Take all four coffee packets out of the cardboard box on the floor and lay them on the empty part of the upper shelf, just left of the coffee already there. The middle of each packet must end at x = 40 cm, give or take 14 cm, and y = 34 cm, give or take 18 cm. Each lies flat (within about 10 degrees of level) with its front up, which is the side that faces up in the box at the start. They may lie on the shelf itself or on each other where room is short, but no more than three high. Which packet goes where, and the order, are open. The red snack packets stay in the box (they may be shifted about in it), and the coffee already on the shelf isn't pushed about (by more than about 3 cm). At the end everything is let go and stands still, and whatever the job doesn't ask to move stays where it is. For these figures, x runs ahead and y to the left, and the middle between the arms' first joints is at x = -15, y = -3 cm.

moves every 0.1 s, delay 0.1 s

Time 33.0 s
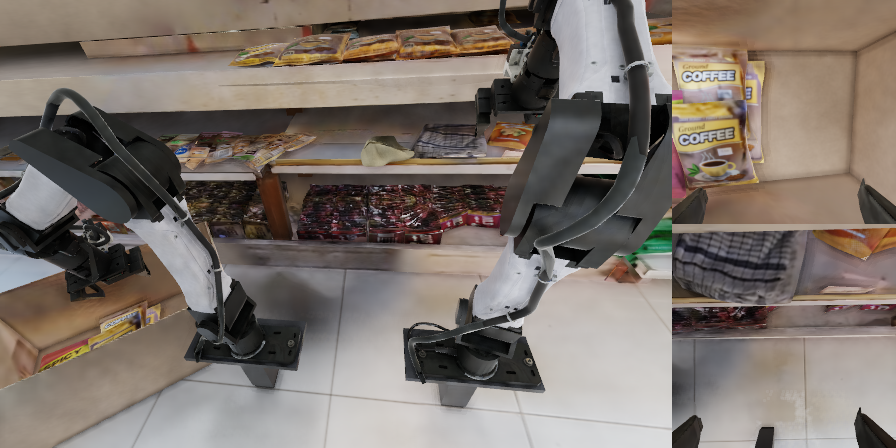C541 R576560382507588547599500485092 L376623356494595530589491545091

L477523481497499504500
L478522481497499504500
L479523481497499503500
L477524481497499503500
L478523481497499503500
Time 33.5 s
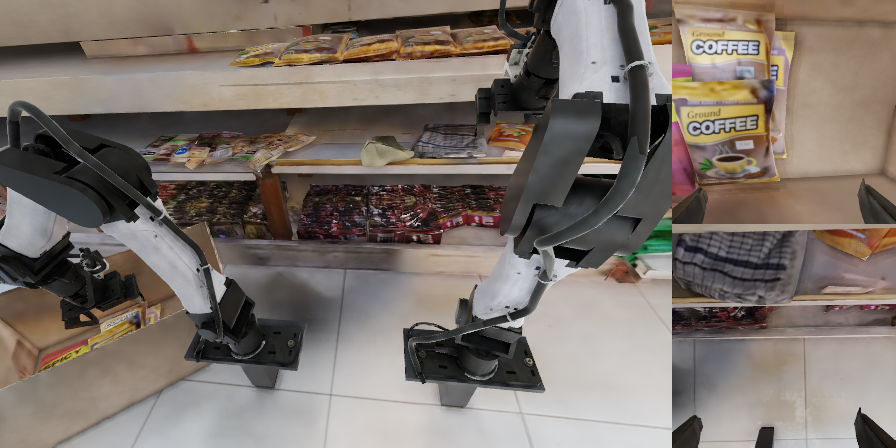C541 R576560382507588547599500485092 L370637348494597522588494548091

L478521484497500504500
L477517488498500506500
L478514490499500506500
L480510492500500505500
L483504495501500504500
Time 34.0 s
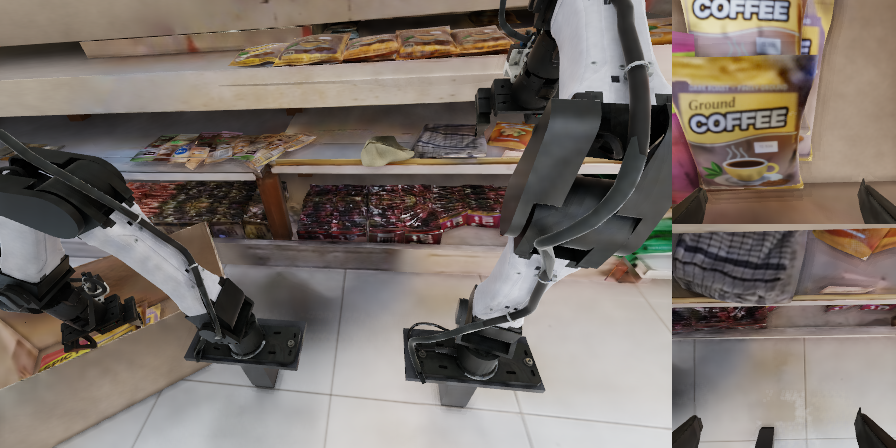C541 R576560382507588547599500485092 L366649341495599516587496549091

L482502498502500505500
L479500500502500506500
L479500500502500507500
L479499500502500506500
L479498500502500506500
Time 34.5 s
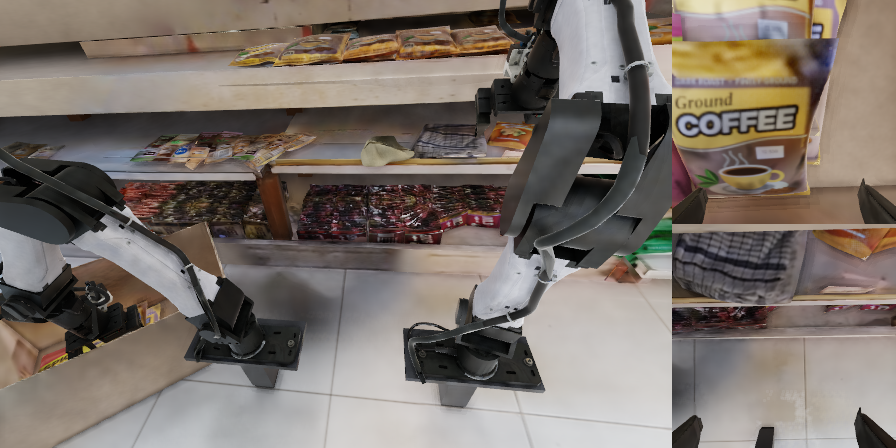C541 R576560382507588547599500485092 L366653339496599515587496549091

L479499500502500506500
L477498500502500507500
L477495500503500507500
L478492501503499507500
L478490502503499507500
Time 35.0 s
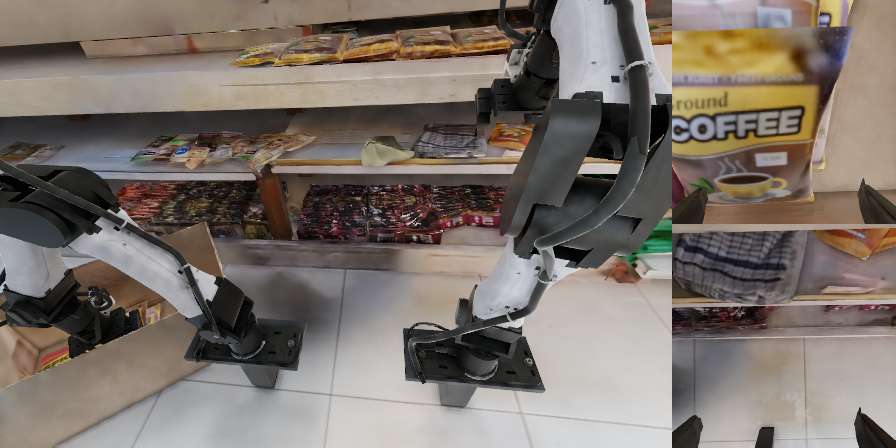C541 R576560382507588547599500485092 L366657338497599514587495549091

L478489503503500508500
L478489503503500508500
L479489503503500507500
L482490503503500506500
L486491503503500505500
